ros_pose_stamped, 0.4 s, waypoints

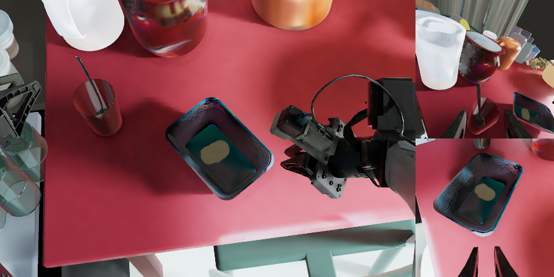R 323 -106 77, 35 68 -64, 88 -47 -1, 20. L 443 269 197, 70 -69 -19, -62 -71 33, 44. Camera -4 -4 866, 43 2 -90, -11 -99 -8
right_pose: {position: {x: 0.3234, y: -0.1057, z: 0.0767}, orientation: {x: -0.776, y: -0.467, z: -0.361, w: 0.222}}
right_gripper: {position: 0.0199}
left_pose: {position: {x: 0.4427, y: 0.2693, z: 0.1966}, orientation: {x: 0.752, y: -0.167, z: 0.539, w: 0.340}}
left_gripper: {position: 0.0445}

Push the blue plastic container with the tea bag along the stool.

right_pose: {position: {x: 0.3263, y: -0.0785, z: 0.0480}, orientation: {x: -0.778, y: -0.473, z: -0.338, w: 0.239}}
right_gripper: {position: 0.0197}
left_pose: {position: {x: 0.4425, y: 0.2689, z: 0.1972}, orientation: {x: 0.751, y: -0.169, z: 0.539, w: 0.342}}
left_gripper: {position: 0.0449}
